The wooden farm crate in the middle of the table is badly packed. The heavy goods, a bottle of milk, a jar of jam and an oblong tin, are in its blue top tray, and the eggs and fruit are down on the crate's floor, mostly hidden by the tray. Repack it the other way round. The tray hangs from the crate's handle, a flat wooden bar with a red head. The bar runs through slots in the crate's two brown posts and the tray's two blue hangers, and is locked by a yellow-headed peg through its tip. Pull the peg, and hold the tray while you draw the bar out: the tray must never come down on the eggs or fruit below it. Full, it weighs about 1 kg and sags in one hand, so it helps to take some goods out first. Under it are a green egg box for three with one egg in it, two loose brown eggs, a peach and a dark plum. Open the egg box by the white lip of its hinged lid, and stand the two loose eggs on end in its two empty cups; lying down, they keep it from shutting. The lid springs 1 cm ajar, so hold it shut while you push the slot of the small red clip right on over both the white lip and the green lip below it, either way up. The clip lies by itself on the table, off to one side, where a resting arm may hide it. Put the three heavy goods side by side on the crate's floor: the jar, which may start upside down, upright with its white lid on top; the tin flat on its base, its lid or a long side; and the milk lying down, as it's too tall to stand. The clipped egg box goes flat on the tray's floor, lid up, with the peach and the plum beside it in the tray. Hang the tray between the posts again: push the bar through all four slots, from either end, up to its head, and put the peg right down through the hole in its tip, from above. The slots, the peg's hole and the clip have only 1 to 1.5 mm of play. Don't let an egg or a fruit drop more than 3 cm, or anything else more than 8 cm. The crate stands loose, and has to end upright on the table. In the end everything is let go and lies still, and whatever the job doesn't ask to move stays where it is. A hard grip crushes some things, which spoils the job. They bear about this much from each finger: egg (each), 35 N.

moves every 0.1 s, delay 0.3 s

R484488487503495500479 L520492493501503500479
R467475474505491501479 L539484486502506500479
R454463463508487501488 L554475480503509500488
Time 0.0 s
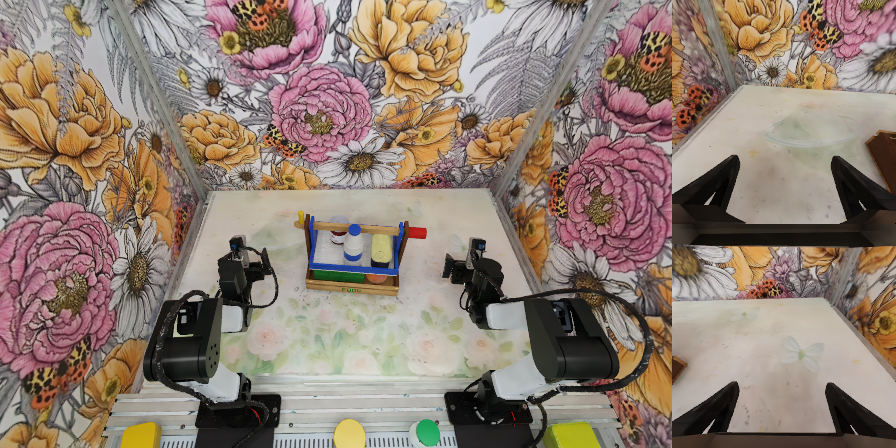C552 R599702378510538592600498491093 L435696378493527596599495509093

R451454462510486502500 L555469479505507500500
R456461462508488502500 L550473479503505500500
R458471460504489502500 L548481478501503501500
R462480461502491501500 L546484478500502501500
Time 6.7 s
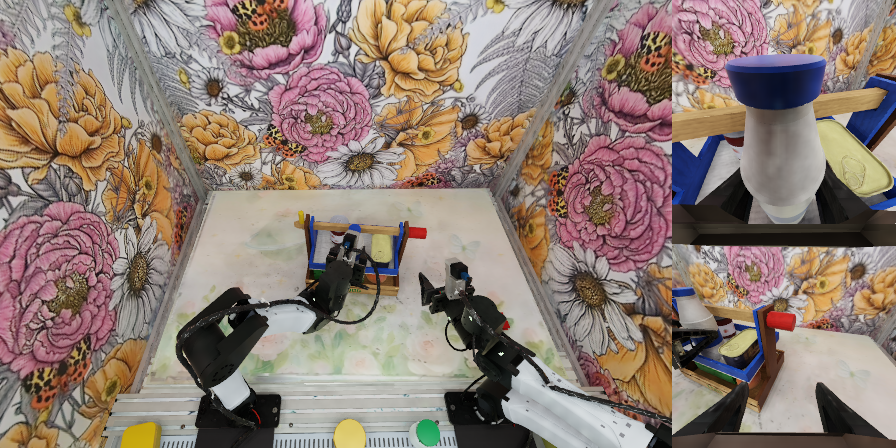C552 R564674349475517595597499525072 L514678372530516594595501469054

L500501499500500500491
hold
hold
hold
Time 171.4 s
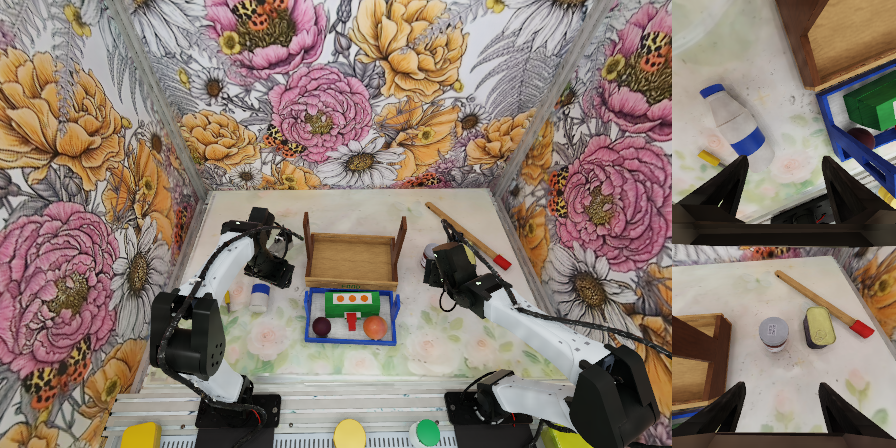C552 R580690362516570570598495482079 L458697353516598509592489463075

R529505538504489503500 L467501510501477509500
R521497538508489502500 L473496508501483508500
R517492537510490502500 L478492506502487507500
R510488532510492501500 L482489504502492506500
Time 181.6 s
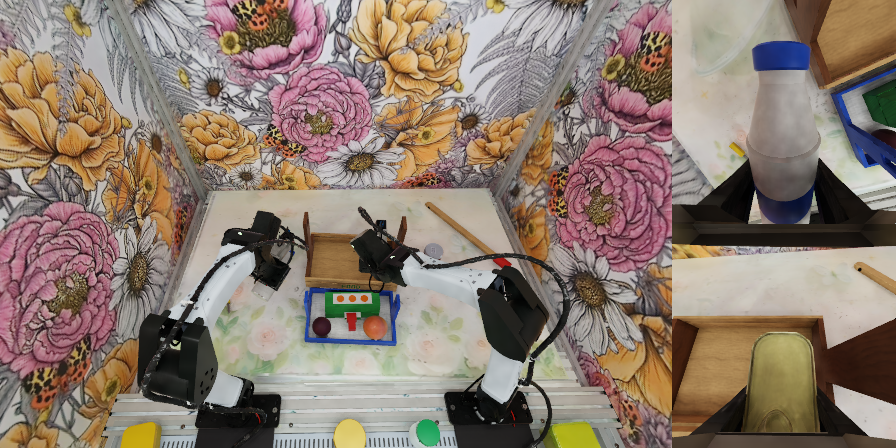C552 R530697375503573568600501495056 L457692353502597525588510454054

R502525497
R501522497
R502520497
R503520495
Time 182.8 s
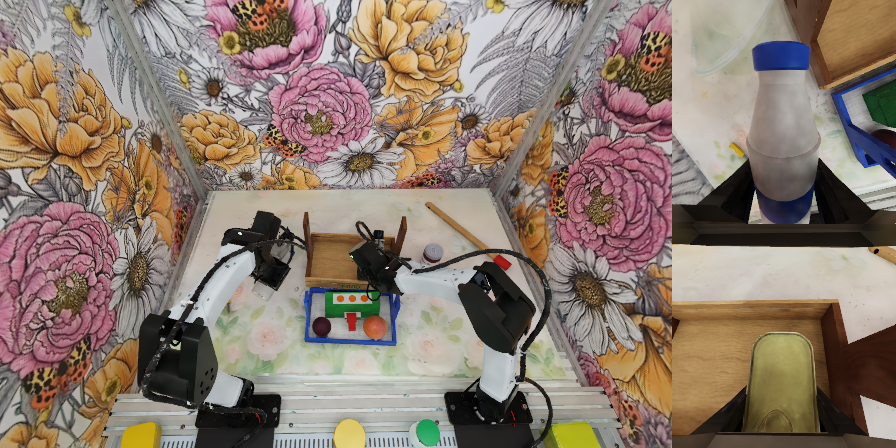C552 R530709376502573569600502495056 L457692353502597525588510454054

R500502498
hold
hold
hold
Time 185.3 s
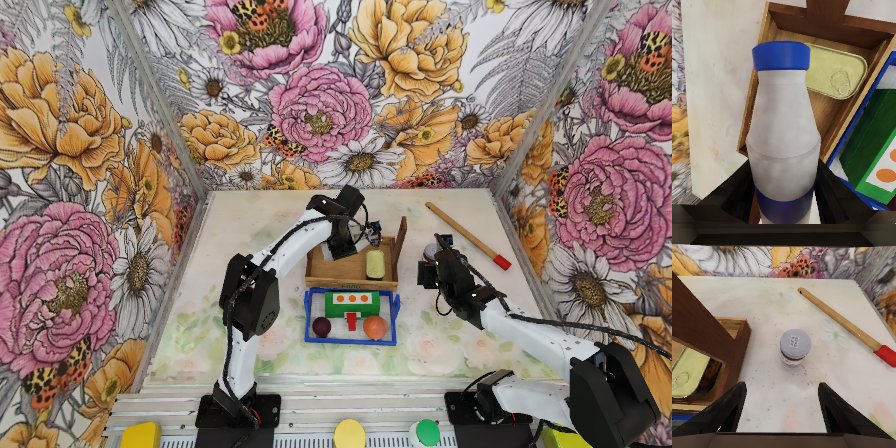C552 R574692366502558581600496500078 L507690378515594530525526407054

R495502510506486503500 L485525518495517509490
R490499505505489503500 L489521508495513507490
R489499502503491503500 L493517503495510506490
R490501499501493503500 L495513498495507504490
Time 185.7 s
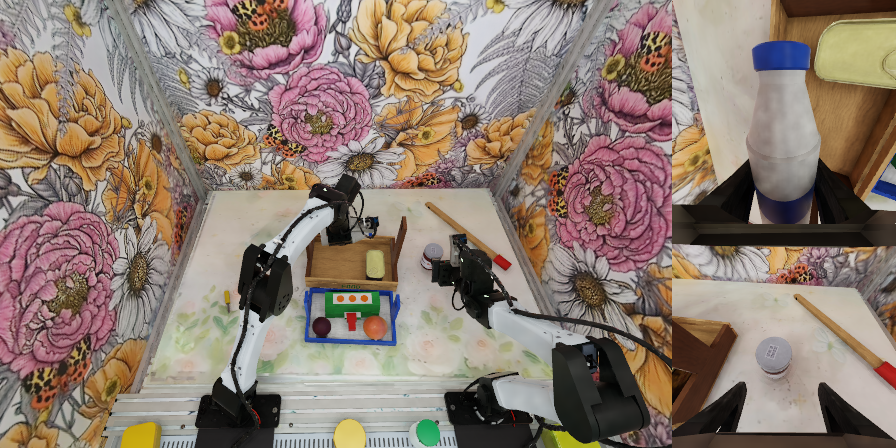C552 R582695371496553585600497507078 L505694391513595529506528404054

R492503498500494503500 L496511497496505503490
R493504498499495503500 L495511495496503502490
R493505497499495502500 L495511496496502502490
R494505497499496502500 L495511496496501502490
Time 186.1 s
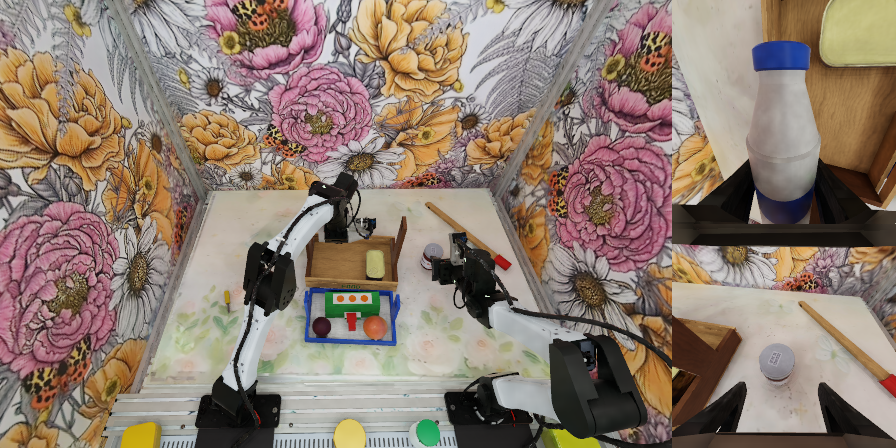C552 R581694373491550586599497512078 L503696394511596527497528404054

R496504498 L495511496496501502490
R498502499 L496511496496501502490
L497510497496501501490
L498509497497500501490
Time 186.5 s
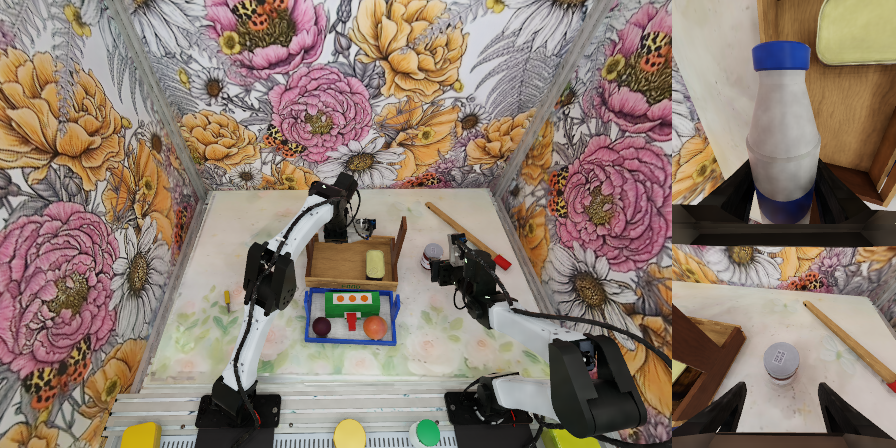C552 R580695372487550586599499516078 L503697394511596527495527404054

L499504498
hold
hold
hold
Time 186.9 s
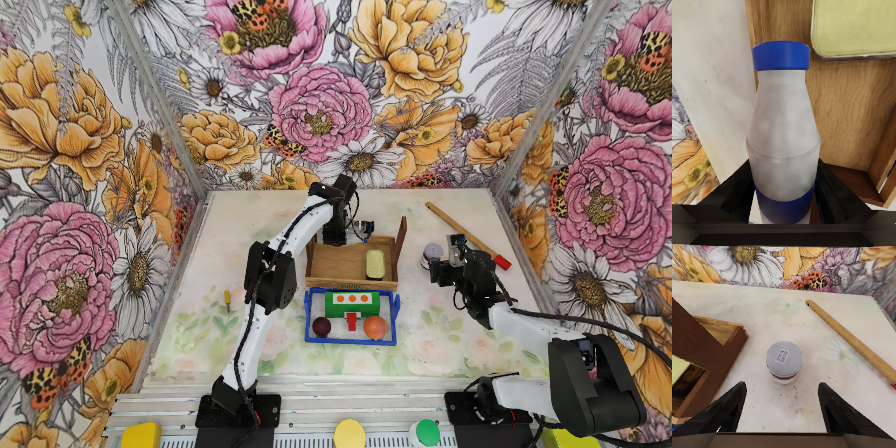C552 R579695372486550585599499517078 L502699393510597523494524403054

R500508508 L501509499
R498515516 L501519500
R497520522 L501525500
R496515524 L502522503
R496503526505501501500 L505514507505500498490
R496495528507501501500 L505510509506500497490
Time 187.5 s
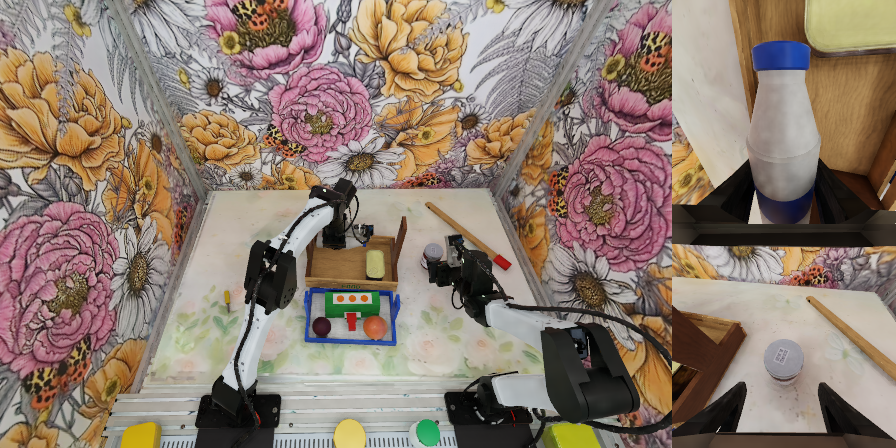C552 R579701374486553584599500517078 L501704391509598520494521402054

R495490528508501501500 L505506509506500497490
R495490527508500501500 L505505507505500497490
R496491523507500501500 L504502507505500498490
R496491520506500501500 L504501506504500498490
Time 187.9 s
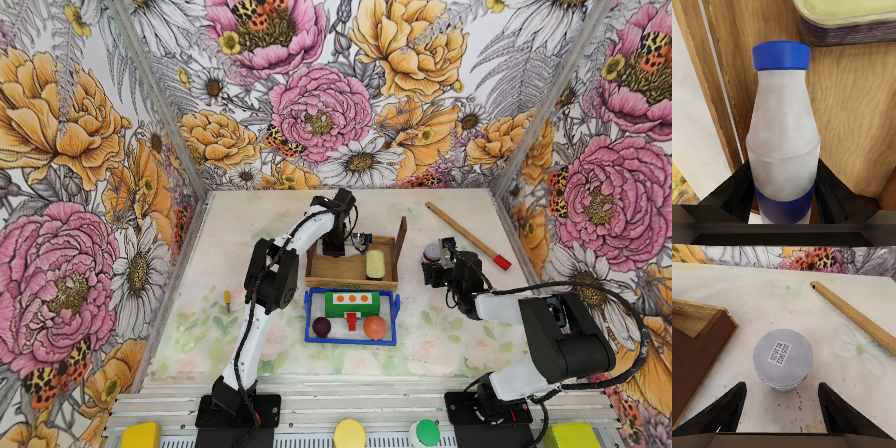C552 R579709378486555582599500517078 L501713391508598519494520402054

R497489517505501500500 L503499505504500498490
R497488515505501500500 L503499504503500498490
R497488513504501500500 L502499503
R498489511504500500500 L502499503
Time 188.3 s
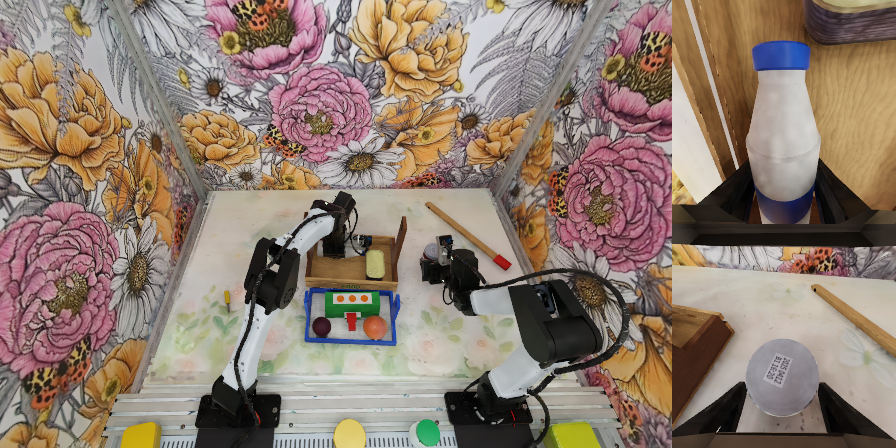C552 R578711382486553583599500517078 L502715392509597521494521402054

R498490511503500500500 L501499502
R498490510503500500500 L501499502
R497491510
R498492508
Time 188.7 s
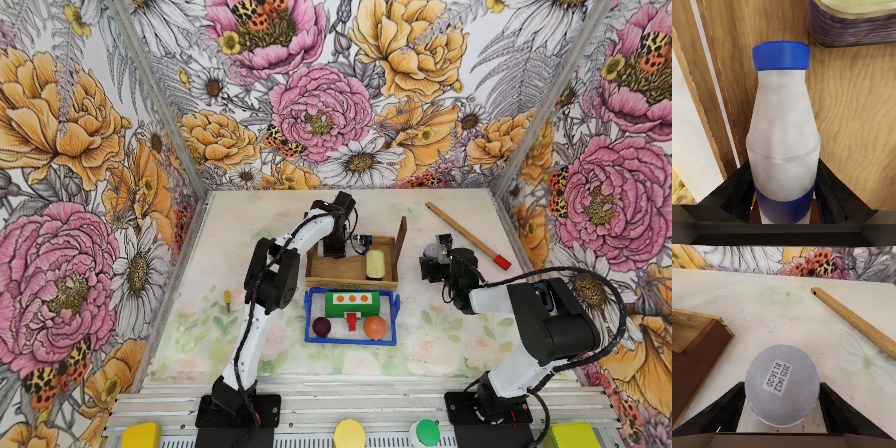C552 R578710383486552584599500517078 L502716392510597522494522403054

R500496504
hold
hold
hold
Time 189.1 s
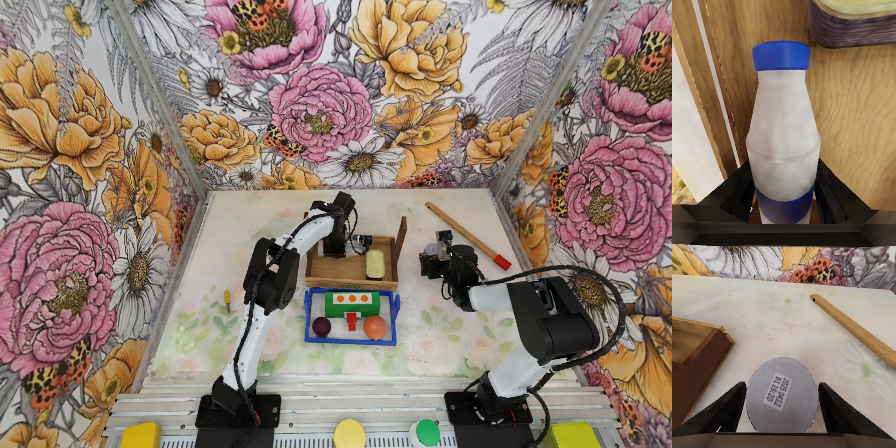C552 R578708385486550585599499517078 L502716392510597522494523403054

hold
R500500500500501500491 L501499501501500500514
R500500500500500500491 L500499501501500500510
R500500500500500500482 L500499500500500501507
R499500500500500500482 L497500496
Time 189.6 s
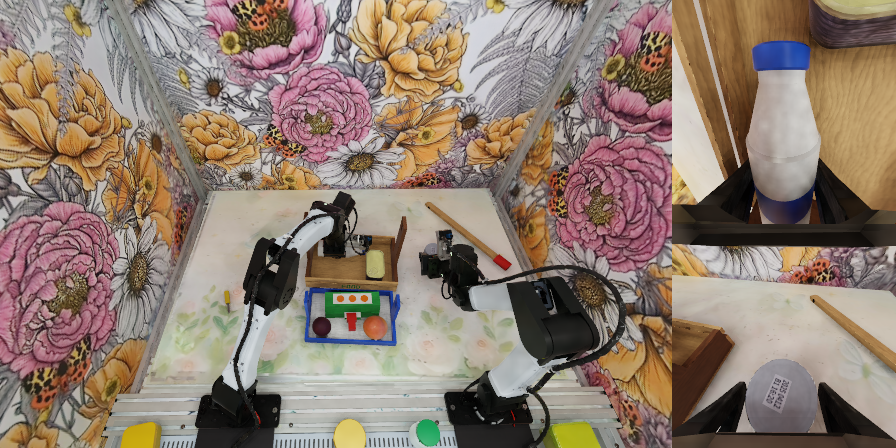C552 R578708385486550585599499516076 L502716392511597523494523403055

R499500500500500500482 L497501494497500502500
R499501500500500500483 L496501495498500502500
R499500500500500500491 L497500496
R499500500500500500491 L498500497
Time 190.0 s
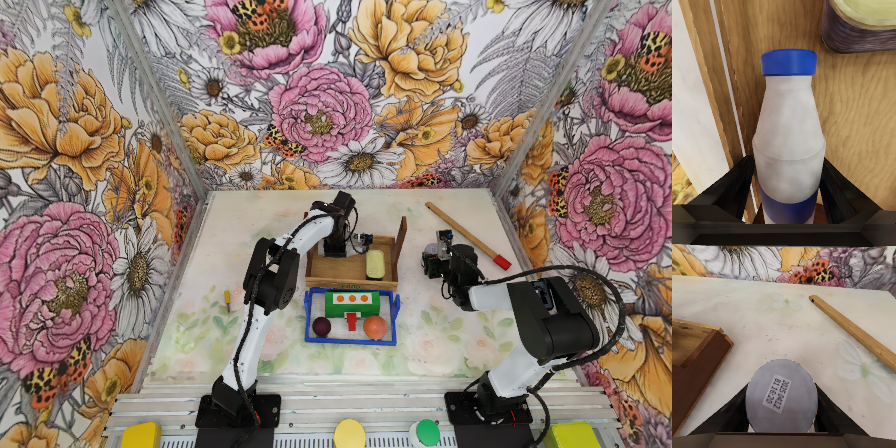C552 R578708385487550586599499516058 L503715394512596525495526404064

R499500500500500500491 L498499498
L499499499
hold
hold
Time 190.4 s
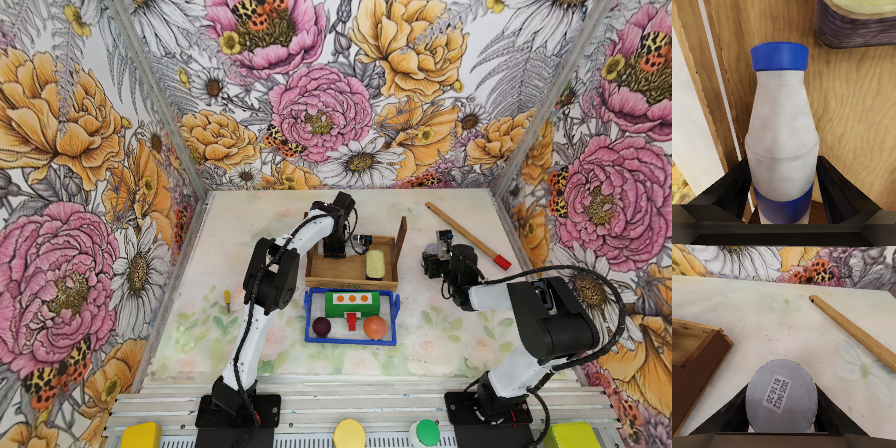C552 R578708385487550586599499516057 L502716393511597524495524403064

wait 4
R500483500 L501482497
R500465500 L502465494
R496451491500499502490 L502451491500499499491
R491438484502498503490 L502443489500498498491
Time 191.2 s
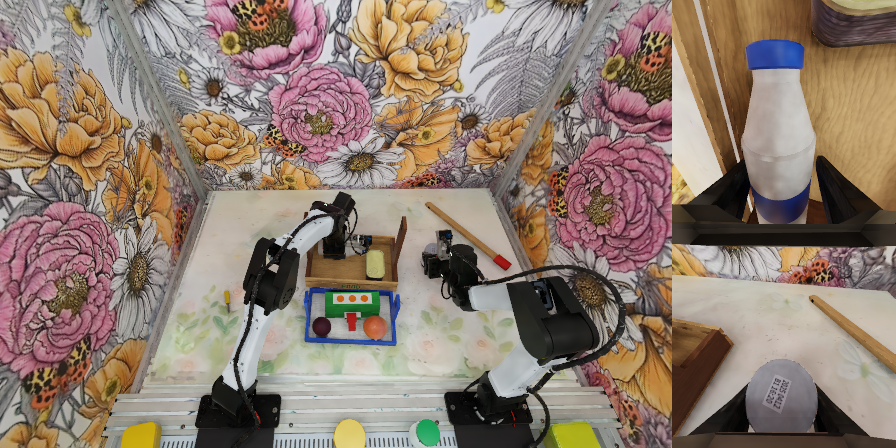C552 R578708385487550586599499516057 L502716392510597523494524403064

R481438473505498504490 L501451475499493497482
R474446465506498505490 L499463461496489496482
R468460459505500505490 L496476448495486495482
R468472456504502504490 L495485443495485495482
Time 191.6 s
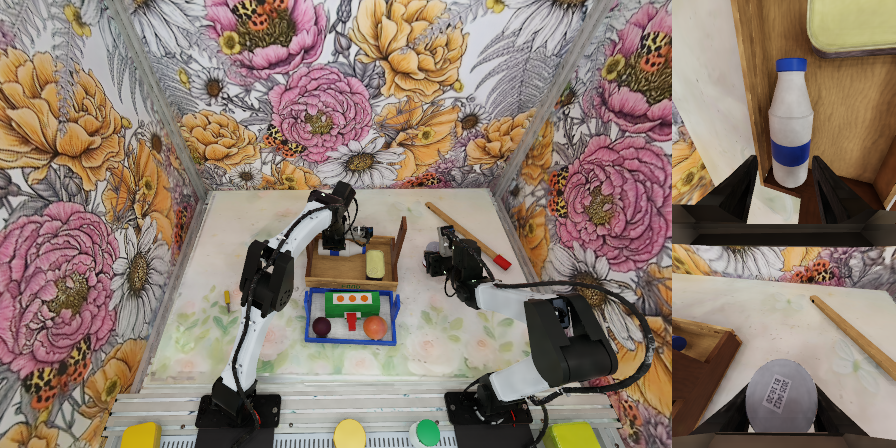C552 R576699381486554583598500517057 L502701392511596526496526404053

R468484460503505503490 L488490443495483493487
R469488466503508502490 L485489449497482490495
R467486480504510502490 L474488455498481488500
R466481491504511502490 L468487458498481486500
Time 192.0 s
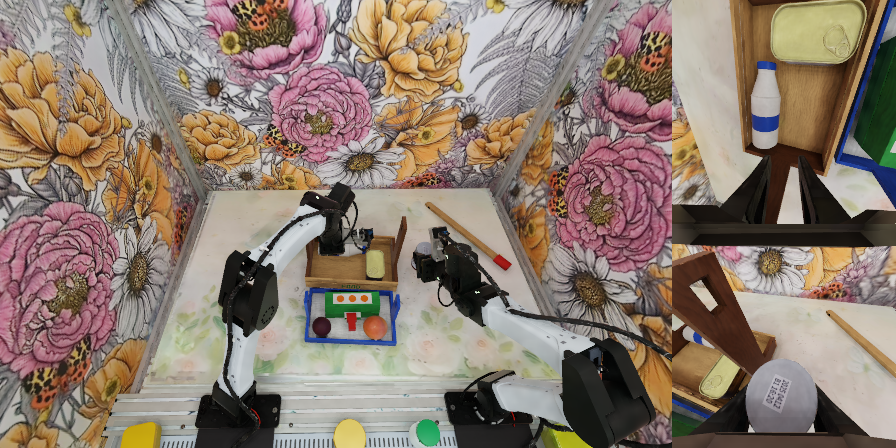C552 R562686369478549584597502524057 L499691375512596524507523403026

R462476507505512502490 L463488461496481485500
R456470519506513503490 L459489463495481484500
R454472525507512504490 L458490463494482484500
R454477527506511504490 L458491460493484484500
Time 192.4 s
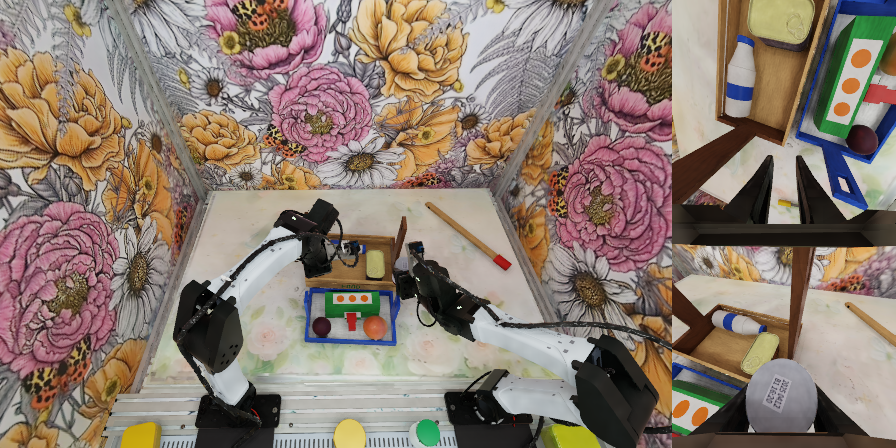C552 R546688359479553582597500525057 L489685356516595525525521405024

R456484528505510503490 L461492461491486485500
R456489529505510502490 L465494462490488486500
R460493527505509502490 L473498467490492488500
R464497525505508502490 L480502470490495490500
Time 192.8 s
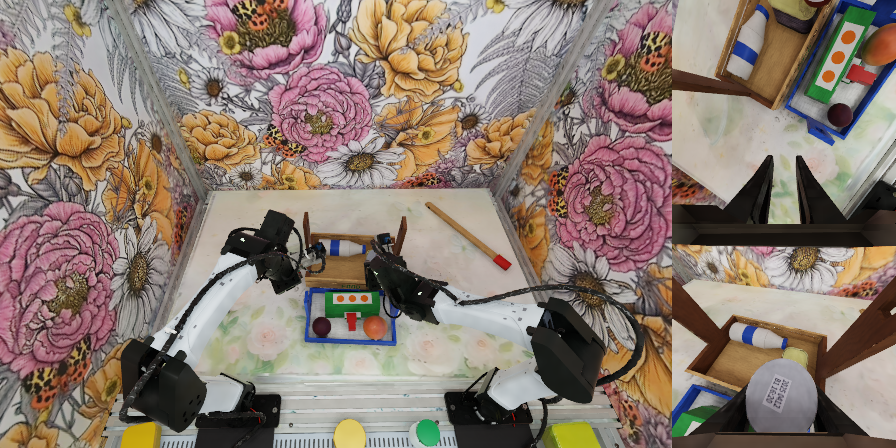C552 R529686364482553583598499522057 L474679346524593529544517412024

R474497521505507502490 L489504477491499492500
R481496519505507502490 L495506484492501493500
R489491515505507502490 L501507490493502495500
R494486513506506502490 L504508495494502496500
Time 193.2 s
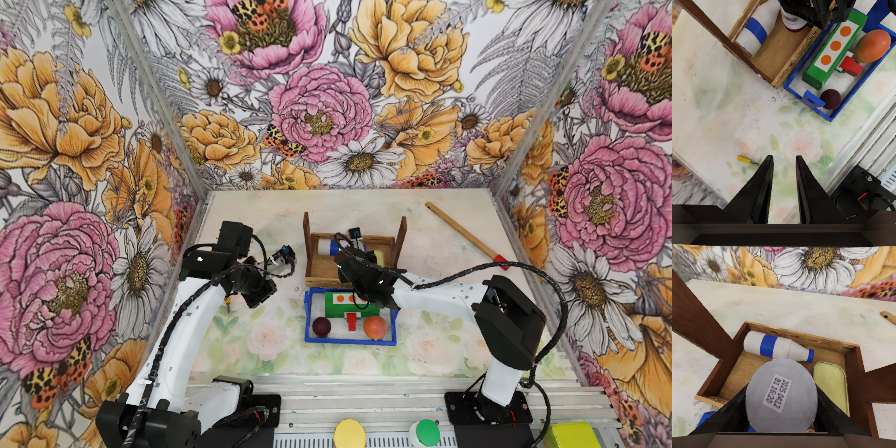C552 R511691372485554583598498519057 L461674335530590531559508420024

R499481510506506503490 L506507497495502496500
R503479508506506503490 L506507499495502497500
R504479507506505503490 L505507499495502497500
R504480507506505502490 L505507499495501497500
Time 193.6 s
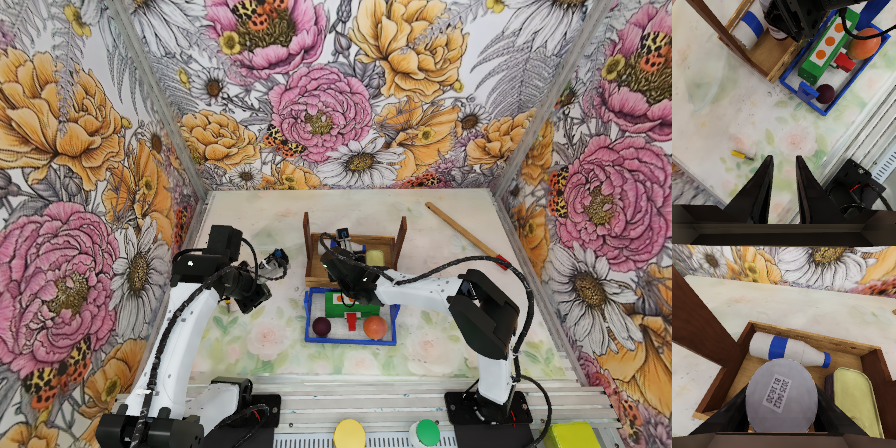C552 R505695374487554583598497517057 L459674332531590529560505420024

R504480507505505502490 L504506500496501497500
R504480507505505502490 L503505500497501498500
R504482506505504502490 L502503500
R504487504504503502490
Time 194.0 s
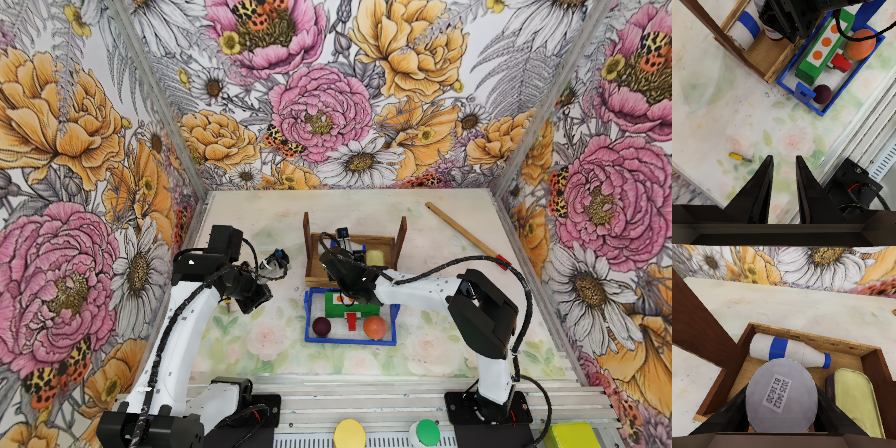C552 R505695375487554583599497517057 L459674332533590527559503419024

R503492502
R502493501
R501493501
R500494500
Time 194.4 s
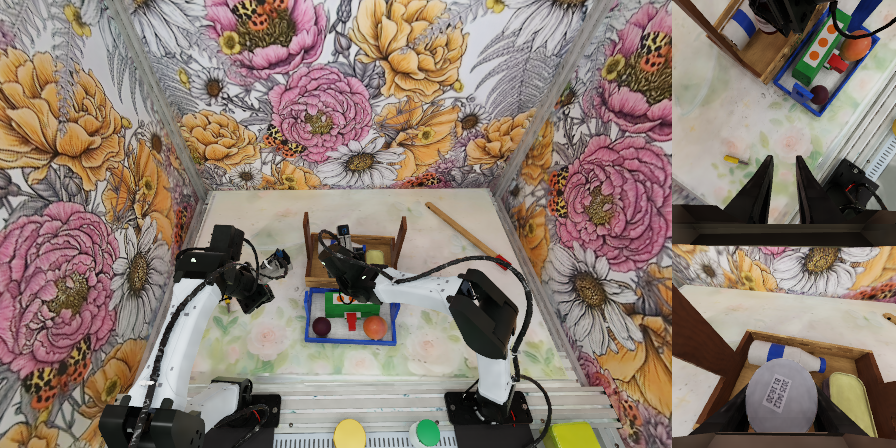C552 R505692376490551585599497513057 L460675332535590525558500419024

R500494500
R500495500
R501496499
R501497499
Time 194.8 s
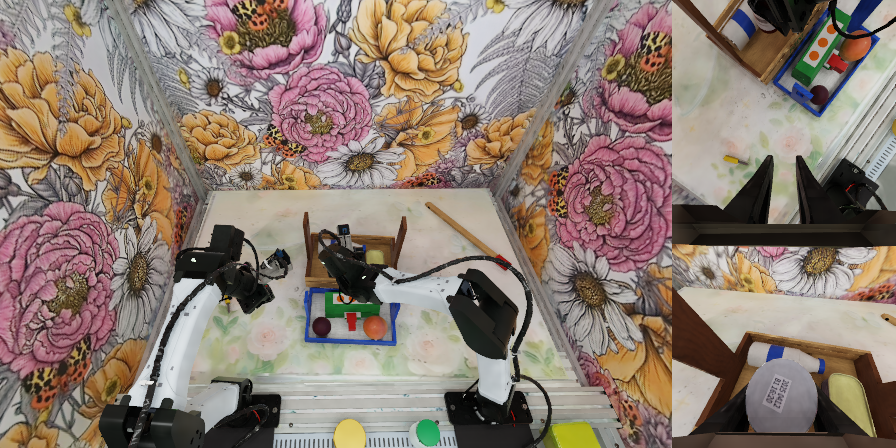C552 R505691376491550586599497512057 L460675332535590525558500419024

R501498499
R501501499
R501504499
R501505499
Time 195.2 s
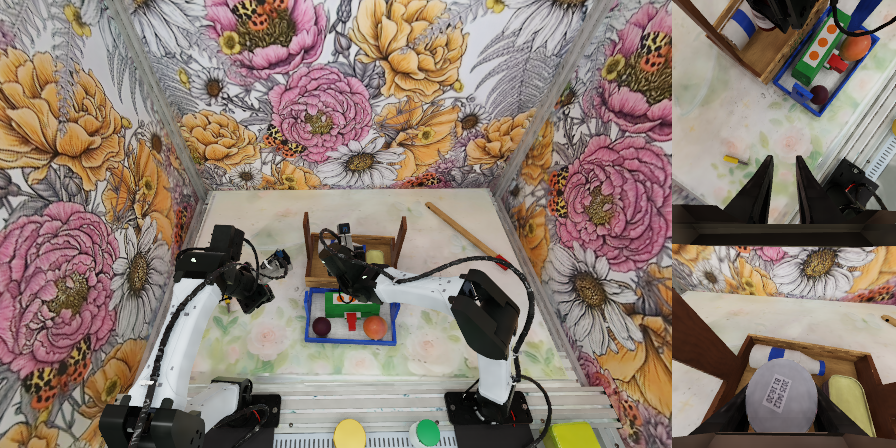C552 R505689377490549587599499512057 L460676332535590525558500419024

R501505499
R501504499
R500503499
R500503499
